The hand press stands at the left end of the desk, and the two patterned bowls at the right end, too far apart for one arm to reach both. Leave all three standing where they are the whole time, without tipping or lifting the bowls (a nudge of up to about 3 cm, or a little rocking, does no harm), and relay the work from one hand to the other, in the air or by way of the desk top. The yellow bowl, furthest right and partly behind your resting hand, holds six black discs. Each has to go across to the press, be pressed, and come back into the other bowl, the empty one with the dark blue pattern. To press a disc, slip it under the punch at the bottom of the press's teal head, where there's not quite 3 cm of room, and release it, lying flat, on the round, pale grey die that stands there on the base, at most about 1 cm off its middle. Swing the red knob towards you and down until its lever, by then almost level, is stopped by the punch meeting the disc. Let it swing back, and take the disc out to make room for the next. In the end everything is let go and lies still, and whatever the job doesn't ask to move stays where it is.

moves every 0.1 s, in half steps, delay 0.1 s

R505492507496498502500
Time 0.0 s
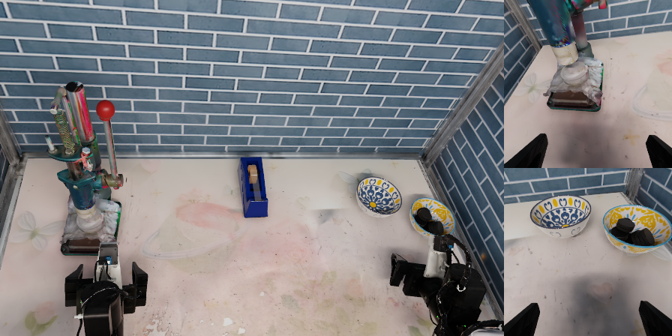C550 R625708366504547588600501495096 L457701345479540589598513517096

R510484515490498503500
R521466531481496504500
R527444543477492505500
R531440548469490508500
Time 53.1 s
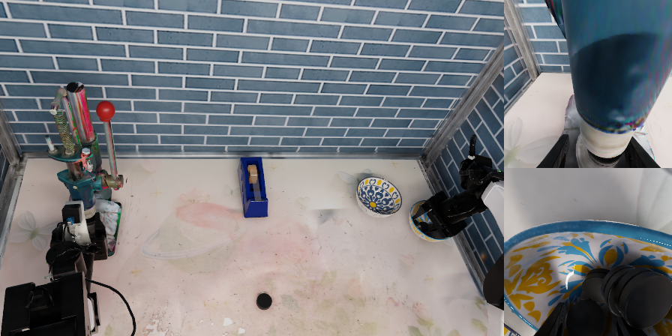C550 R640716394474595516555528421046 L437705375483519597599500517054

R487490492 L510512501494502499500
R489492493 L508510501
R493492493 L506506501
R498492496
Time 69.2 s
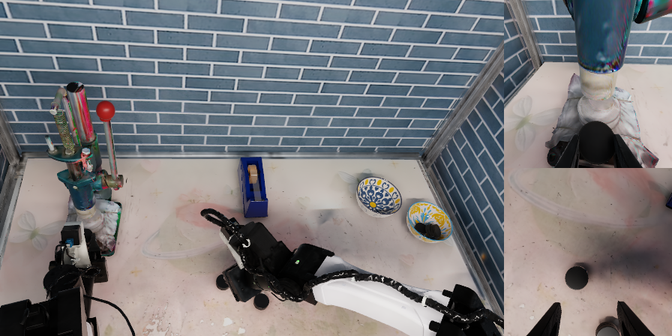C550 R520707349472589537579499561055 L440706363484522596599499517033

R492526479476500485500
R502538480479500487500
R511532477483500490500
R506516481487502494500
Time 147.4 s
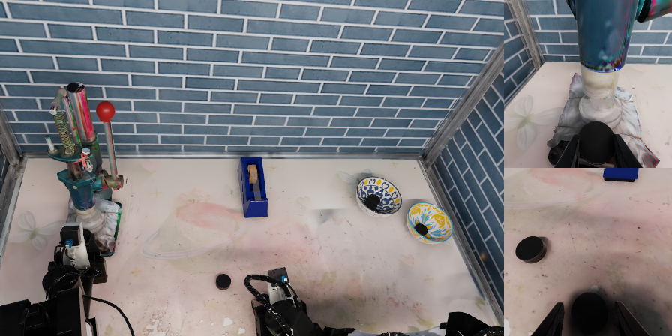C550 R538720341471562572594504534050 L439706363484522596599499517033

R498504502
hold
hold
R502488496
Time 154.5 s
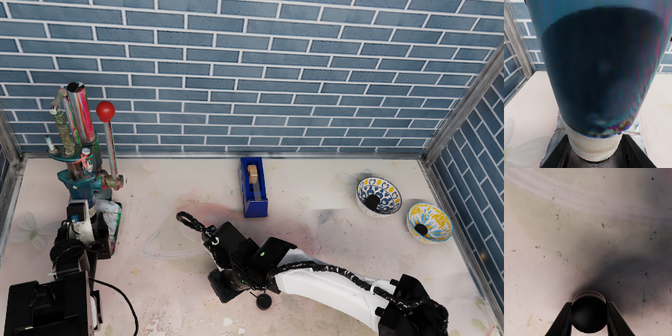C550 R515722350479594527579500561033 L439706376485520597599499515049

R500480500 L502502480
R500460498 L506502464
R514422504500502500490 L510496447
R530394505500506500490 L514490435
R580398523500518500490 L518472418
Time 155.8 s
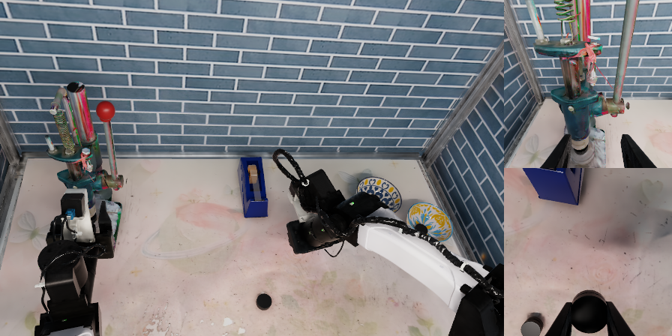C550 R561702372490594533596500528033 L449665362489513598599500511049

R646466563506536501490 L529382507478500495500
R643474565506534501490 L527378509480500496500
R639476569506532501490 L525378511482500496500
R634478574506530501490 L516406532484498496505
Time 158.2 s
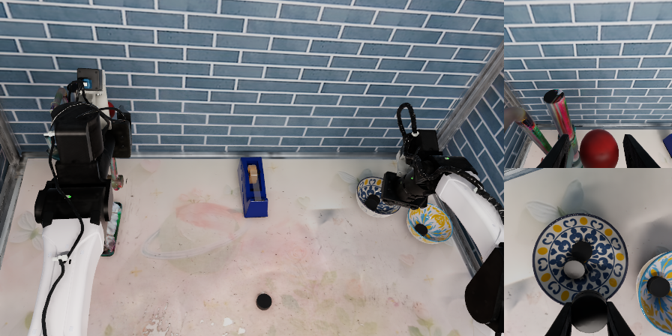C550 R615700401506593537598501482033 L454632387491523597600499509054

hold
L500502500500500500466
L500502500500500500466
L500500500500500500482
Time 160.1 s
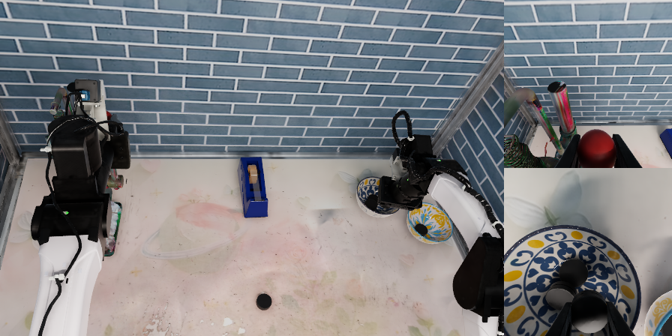C550 R618711408504594534599500489035 L455632379491523597600499509032

R499518510500500500508 L511542425484504500490
R499520508 L514550419482504498490
R500502500 L514560415480506498490
R499480492 L516570413478506497490
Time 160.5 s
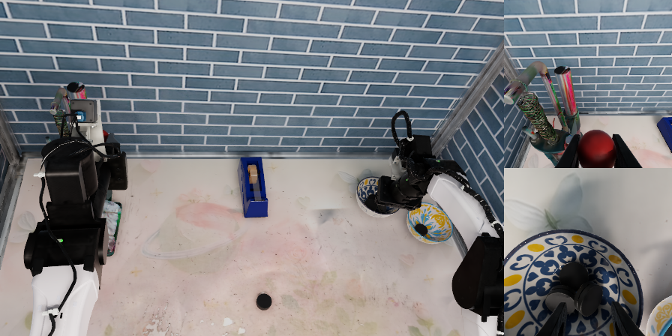C550 R618713408503594534599500489044 L456635369491525596600500510032

R502436486 L516582413476508497490
R504404480500502502500 L514592411474508497490
R543402459493520507500 L514602413472508497490
R582412437484538512500 L514612413470510496490
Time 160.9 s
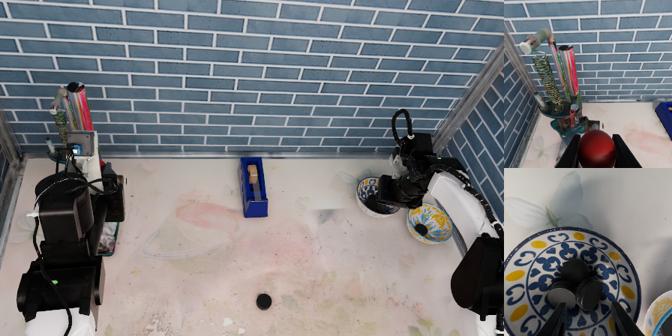C550 R618707408503594533599501489044 L456641357491528595600501509032

R619442413476552515500 L516624415468510494490
R636456405472562519500 L516634417466510494490
R610472422476554515500 L516646419464510494490
R575482444482544514500 L515654421464510494490
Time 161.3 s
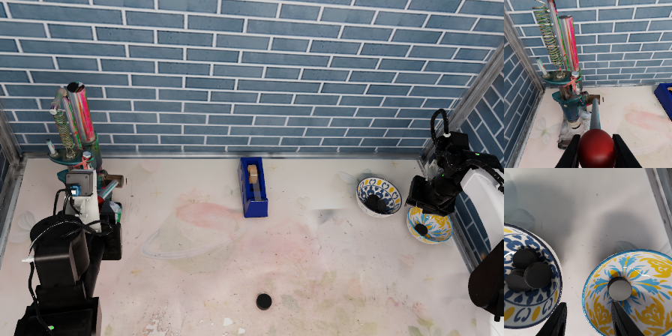C550 R640705397503598519592504461044 L457652346492533594600502508032

R533492476491526509500 L515666425462510494490
R503508494493512507500 L515672427463510492490
R492516497491506505500 L514684431463510492490
R493516493491504505500 L514692435463508492490
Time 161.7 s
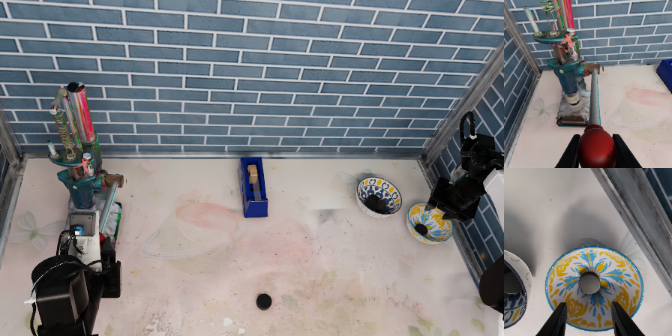C550 R645704397503598518588507453044 L458668338494540592600502506032

R493508487492504503500 L514680435457508491490
R493498487496504504500 L512670429449506490490
R493496489 L514682419437506489490
R495496489 L515702405425504489490
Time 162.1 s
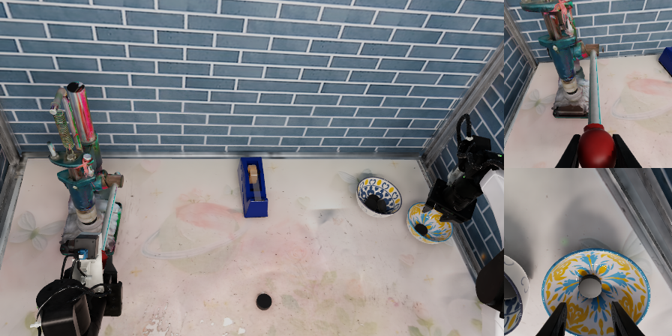C550 R645706396502599517587507452044 L458675337494538592600503505032

R495496489 L515696407425504489490
R495496491 L517688405425506489490
R497494494 L517688405425506489490
R498494496 L517686405425506489490
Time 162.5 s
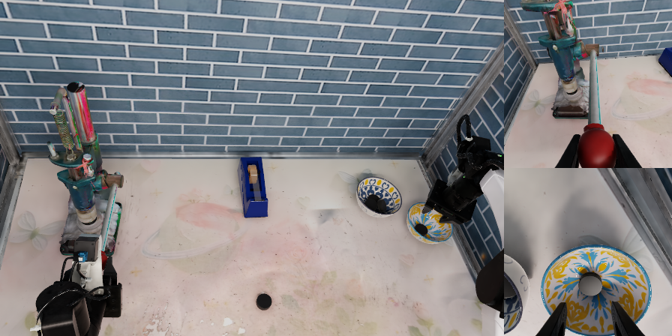C550 R645706395501599515587507451044 L458676337494537593600503505032

R498494498 L517686405425506489490
R500494500 L517686405425506489490
R500494500 L517686405425506489490
R500494500 L517686405425506489490
R500494500 L517686405425506489490
R500492502 L517686405425506489490
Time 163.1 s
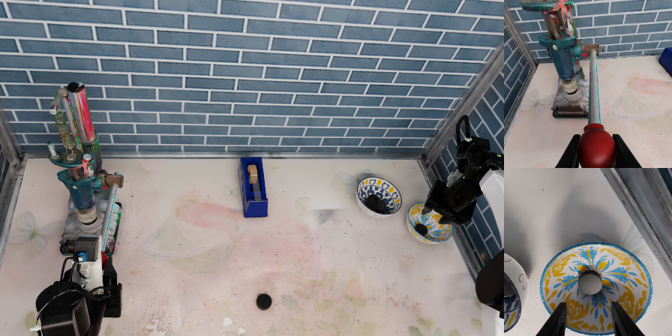C550 R644706395501599514587506450044 L458676337494537593600503505032

R500490502 L517686405425506489490
R502490504 L517686405425506489490
R502490504 L517686405425506489490
R500500500500500500500 L500500500500500500490
hold
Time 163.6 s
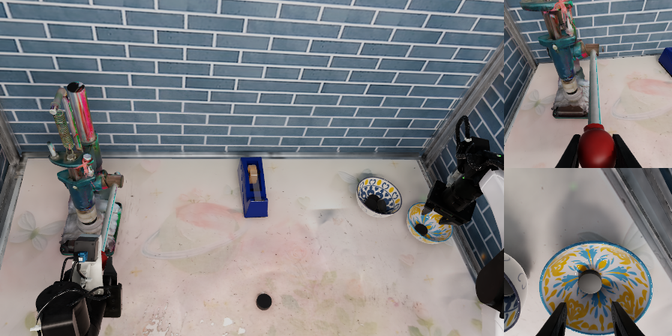C550 R644706395501599514587506451044 L458676337495537593600503505032

L500508498
L498520498494500499490
L500520498494500499490
L500520498492500499490
L500520498492500499523
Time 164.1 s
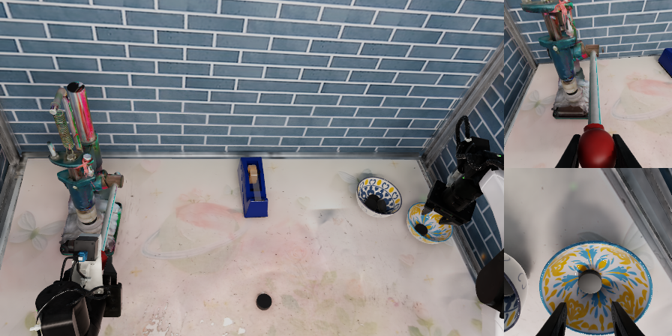C550 R644706395501599514587506451044 L458675337495537593600503505032

L498522498492500499523
L500522496494500499516
L502508496
L502502496
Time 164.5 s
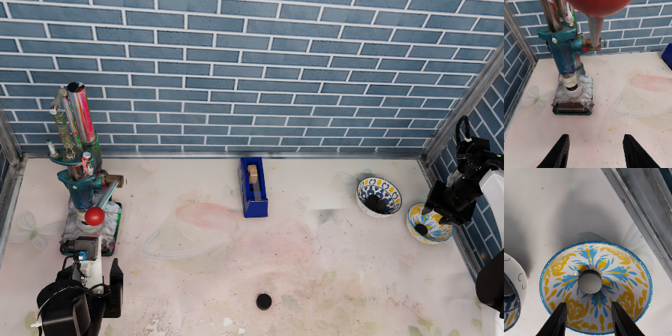C550 R644706395501599514587506451044 L457678337494540591600503506053

L504502496
L504502496
L502502496
hold
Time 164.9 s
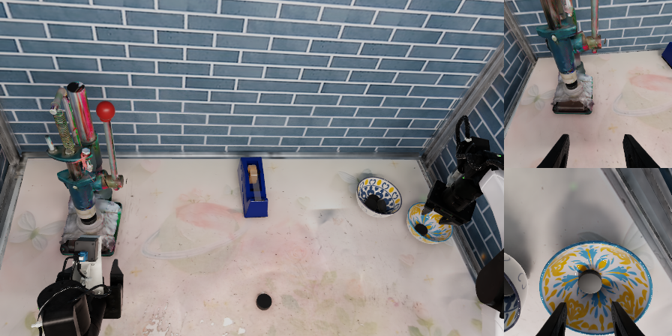C550 R644706395501599514587506451044 L457679336494541591600502506053

L502494500
L500494502
L500496502
L500496502
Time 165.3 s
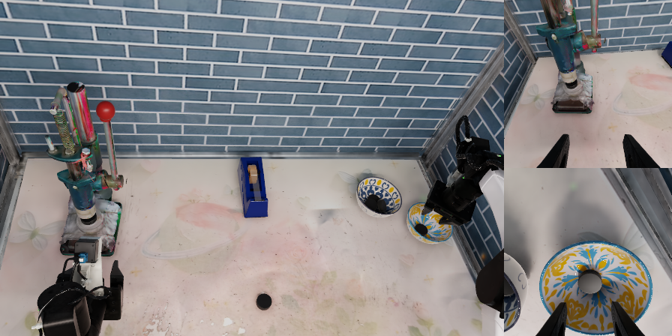C550 R644706395501599514587506451044 L457679336494540591600502506053

L500496502
L500496502
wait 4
L500500504
L495502511
L489506525502500500500
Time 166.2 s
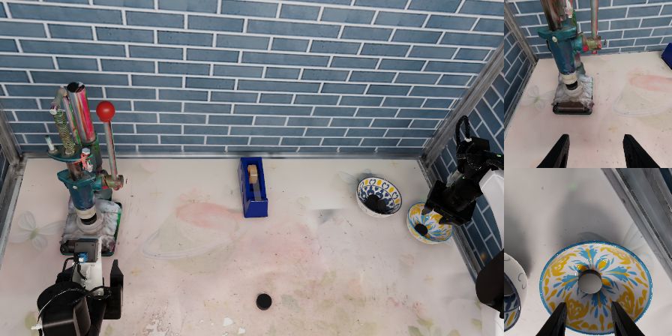C550 R644706395501599514587506451044 L457678336494539592600503506053

L483514540504498498500
L476514554508496499500
L472512563514496500500
L466508570518494500500
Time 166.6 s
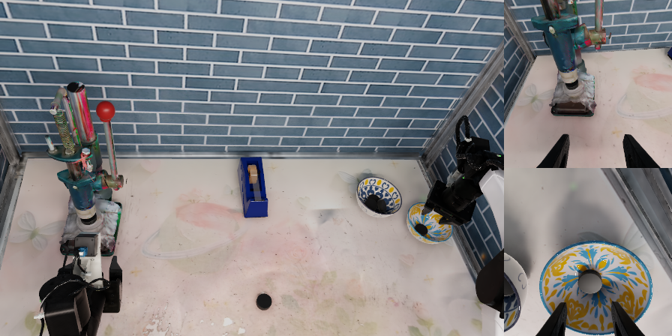C550 R644706395501599514587506451044 L455685342493541591600502507053

L463508576522494501500
L461508578524492501500
L459508576526492501500
L460512570528492501500
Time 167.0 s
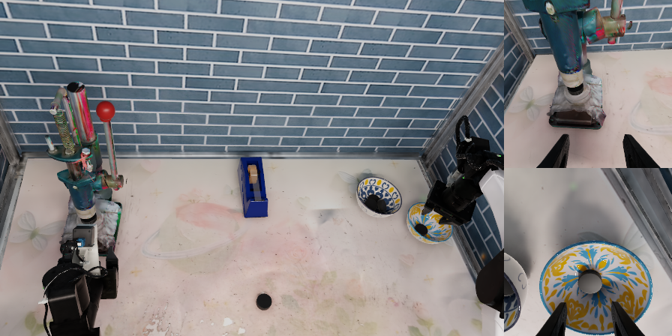C550 R644706395501599514587506451044 L450694352491538592600502509053

L461516562528492501500
L464520552528492501500
L469520545526492501500
L471516537524492501500
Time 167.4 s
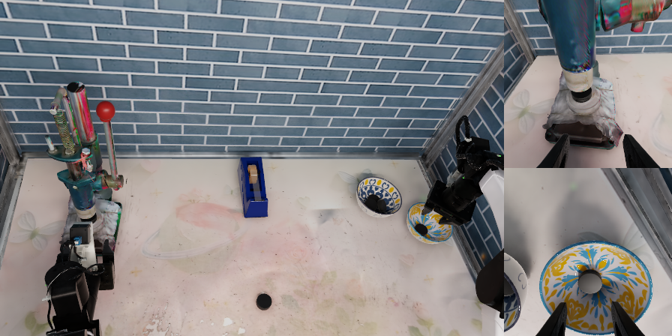C550 R644706395501599514587506451044 L445703359488531594599501512053

L474510529522494501500
L477504521520494500500
L482498516516494500500
L488494513512496499500
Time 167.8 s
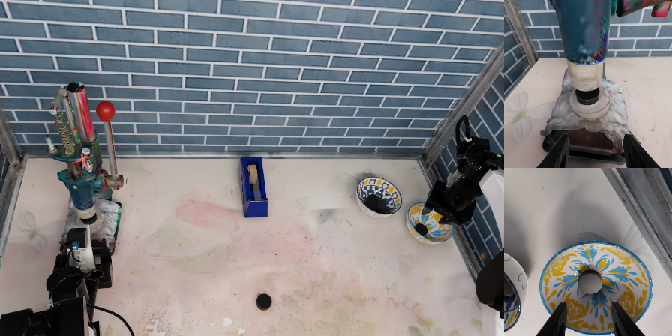C550 R644706395501599514587506451044 L443706361486525596599501514053

L491492509508496499500
L493496509504496498500
L493504507
L493506505
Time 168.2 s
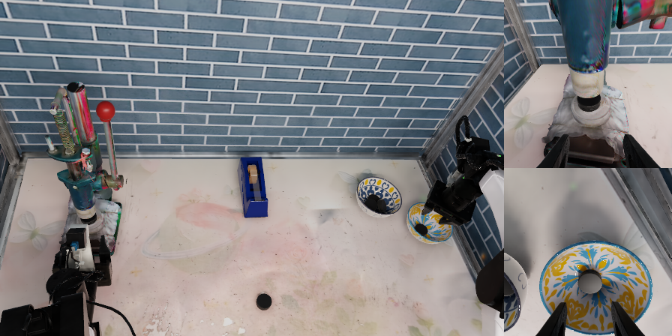C550 R644706395501599514587506451044 L442704362486521597599501514053

L496508504
L496510502
L496506502
hold
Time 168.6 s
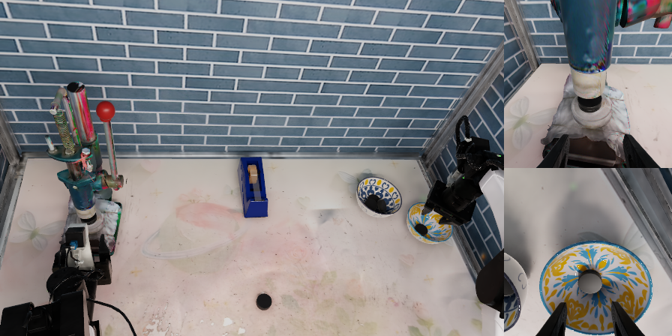C550 R644706395501599514587506451044 L442705362486521597599500515053

hold
hold
hold
R500506500498506502500 L496502514
R500514498496512502500 L493502529
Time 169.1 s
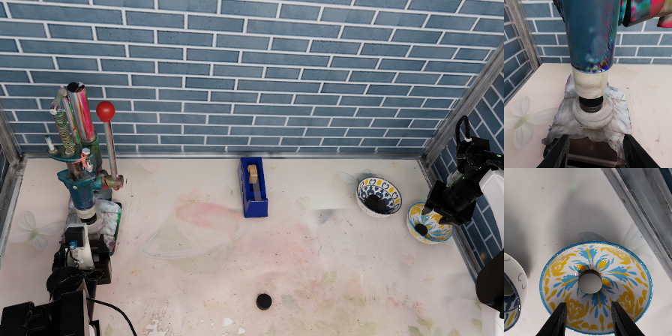C550 R644706395501599514587507450044 L442705363485521597599500515053

R500524498490520503500 L487506543
R500536498487526505500 L488512547
R500538498487522505500 L495518530494500497500
R497552488483520504500 L497522524492500497500
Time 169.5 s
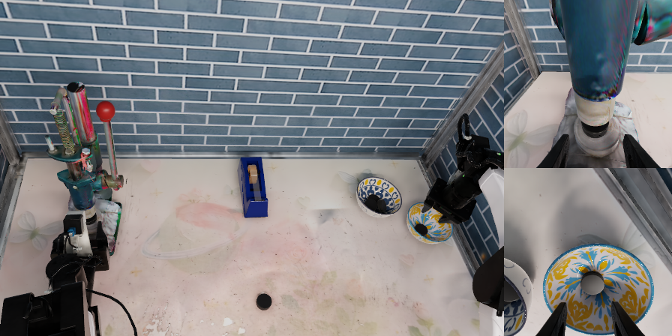C550 R644707396500599513581507442044 L439703371484518597599500516053

R497552488485516504500 L499522522492500497500
R499544492490512503500 L500520520492502497500
R499542494492508501500 L502518516494502497500
R499546494494504501500 L503520512494502497500
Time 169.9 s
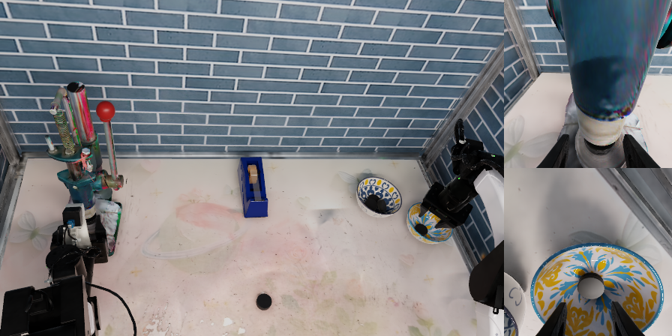C550 R644710394500600509578506437044 L437704374484519597599500516053

R498548496494502499500 L505520513494502497500
R498538500 L505518511494502497500
R499526506 L507514507
R499526506 L506512503
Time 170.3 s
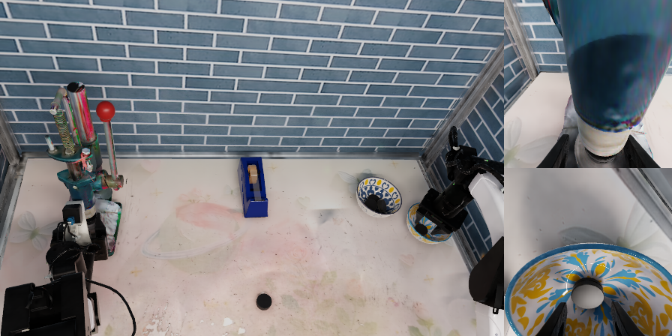C550 R643716393499600506577505437044 L437705375484519597599500516053

R500526504 L506514501
R502518504 L506514501
R502510504 L508514501
R502504504 L506512501
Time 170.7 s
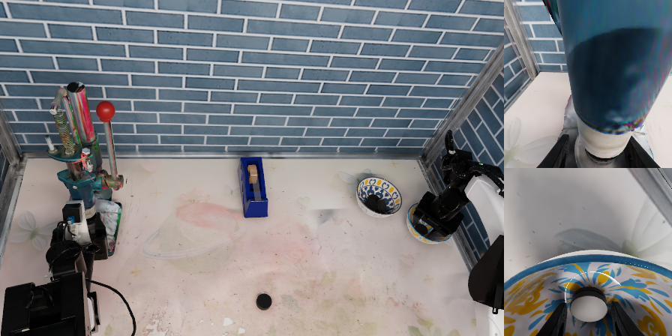C550 R643719393499600505577504437044 L437706376484520597599499517053

R501500506 L504508500
R500500504 L504502500
hold
hold
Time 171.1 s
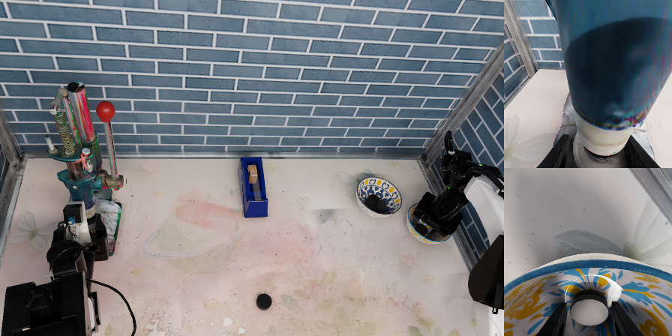C550 R643719393499600506577505437044 L437707376484521596599499516053

hold
hold
hold
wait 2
R502496500500500500495 L500500498500500500467
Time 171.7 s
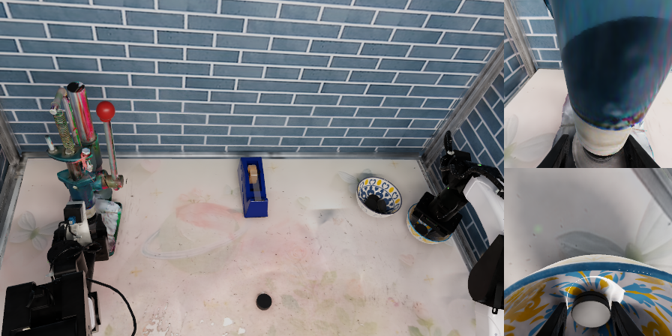C550 R643720393499600506577505436044 L437707376484521596599499516053

R502496500500500500495 L500500500500500500467
L496502498500498502482
L498502498498500502488
L498502498498500502488
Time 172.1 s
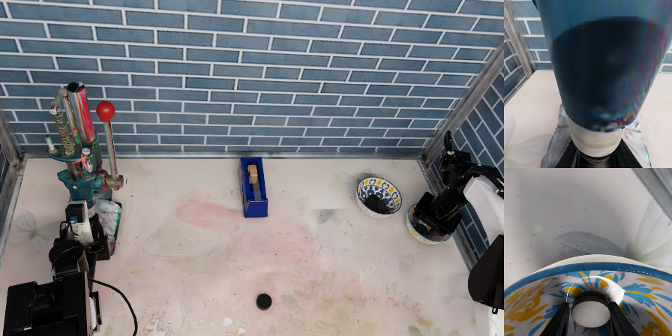C550 R643720393499600506577505436039 L438706376485521597599499515033

L498502498498498500488
R502498498 L502502484
R502502498 L504502468
L506502450
L509502441
R500502498500500500481 L511496423
R500502498500500500481 L513492409
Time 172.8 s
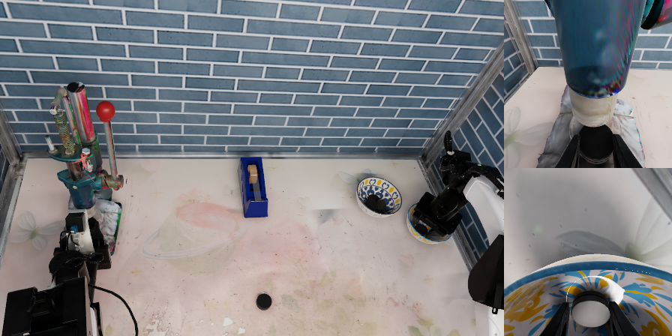C550 R643720393499600506577505436033 L440706368485521597599498516033

R500502498500500500488 L540490396498506502490
R500502498500500500488 L569486393498510502490
R502488500500500500488 L610470434504520504490
R502474500 L640458476507526507490
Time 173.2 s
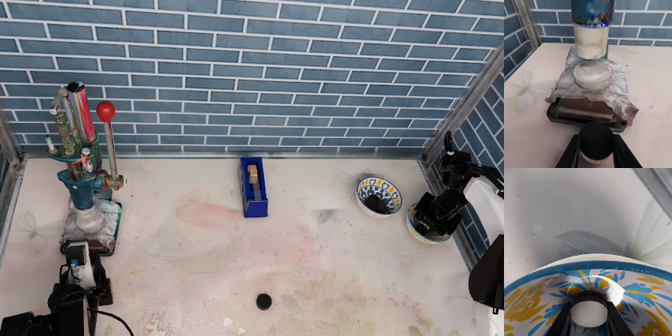C550 R643720393499600507577505436033 L449711349487532594599497514033

R502444502504500498490 L655460504509530507490
R504420504510500499490 L649474503504524504490
R501402492514490498490 L639488496500520502490
R498382482516478498490 L637492496496518502490
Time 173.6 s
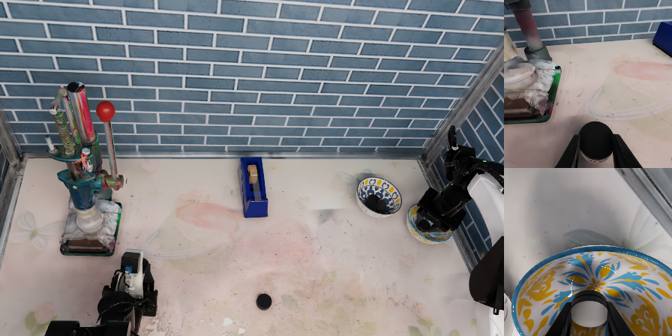C550 R643712394500600509577506437033 L477710350507532594600501493033

R496402465510458499490 L637492498496516500490
R495436453502440500490 L636488504496516498490
R496480445492436501490 L628482509498512496490
R496504447486436500490 L618486508496512496490
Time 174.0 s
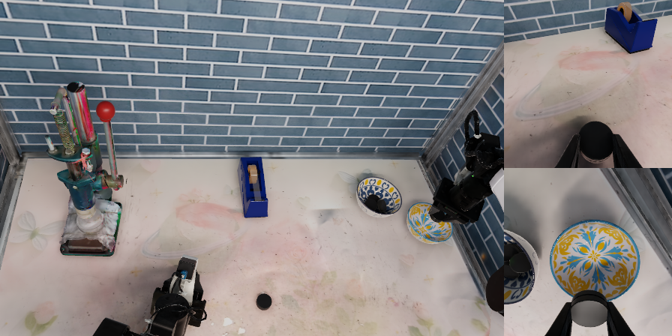C550 R642697388499599515589508456033 L503711349520537590597502477033

R495504461490448501490 L582508508496506496490
R493496471494458501490 L554528506496502498490
R496488483498472504490 L522546505
R497486492500482504490 L503540506500494496490
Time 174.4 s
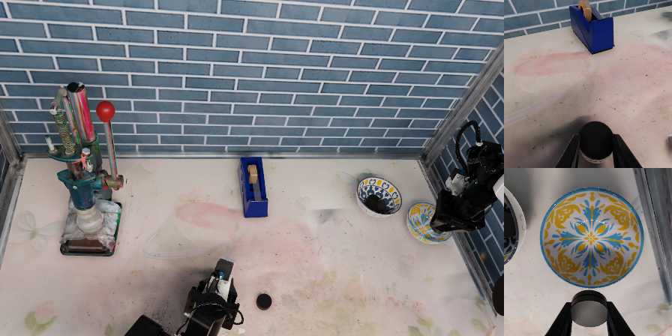C550 R642699383497600509597505476033 L516717348525543587596502471033

R498492496500490504490 L501506512509494493490
R500492498502494502490 L501500508507496495490
R500492500 L498500504502498496521
R500492500 L498500502502498496520
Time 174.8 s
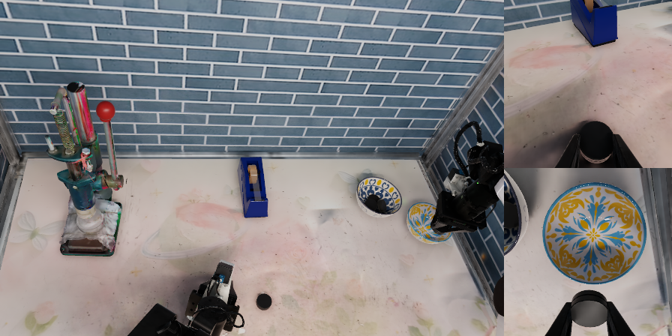C550 R642699382496600508598505479033 L516718349525540588596501473037

R500492500 L498500502502498496515
R500494500 L502496502
R498496500 L500492502
L500490504
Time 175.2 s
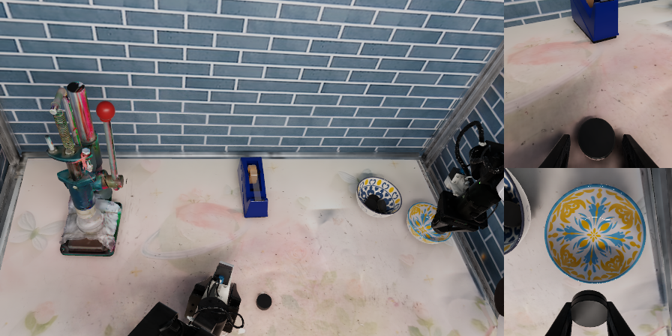C550 R642698382495599509598507480033 L516719349524540588596501473052

L500492502
hold
L496492483
L490486467
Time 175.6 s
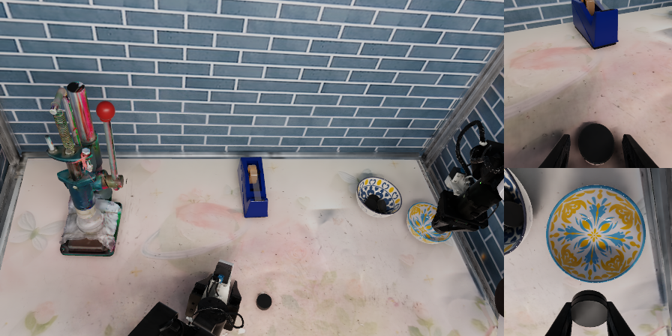C550 R642698382495599510598507480033 L515718349525538589596500474052

L490472434
L498446417502502498500
L546452415502508498500
L586474423500512500500
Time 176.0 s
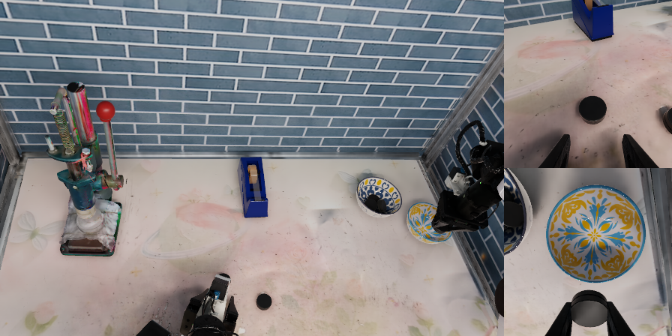C550 R642698382495599510598507480033 L516713337527538589596500471052

L602504437496512504500
L588516450493506505500
L553514492
L524520521496492504500
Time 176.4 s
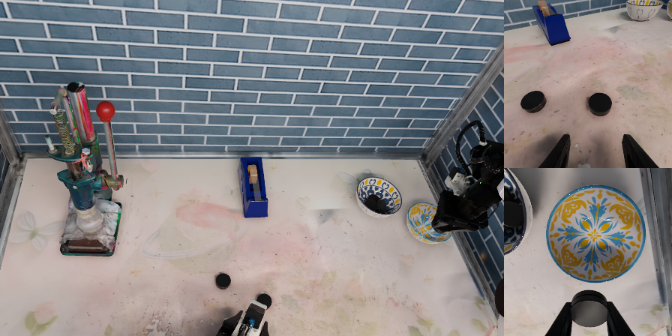C550 R642698382495599510598507480033 L535713327537538585592499461052

L499520526495492505500
L494514515498494504500
L493506507
L495504505
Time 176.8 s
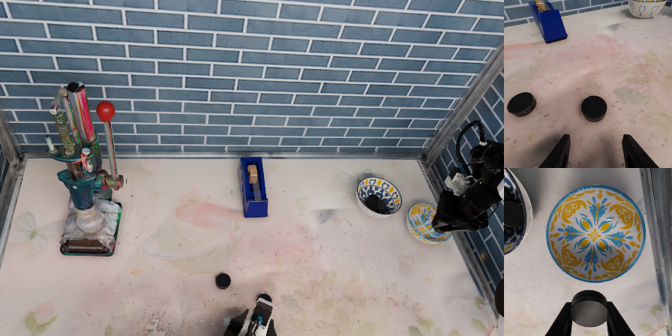C550 R642698382495599510598507480033 L535715329534539586593500463052

L497500506
L497500506
L497500506
L498500504
hold
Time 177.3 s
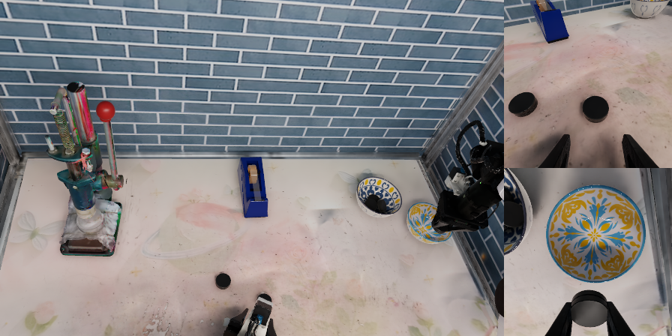C550 R642698382495599510598507480033 L535715330533539586593500464052

hold
hold
hold
hold
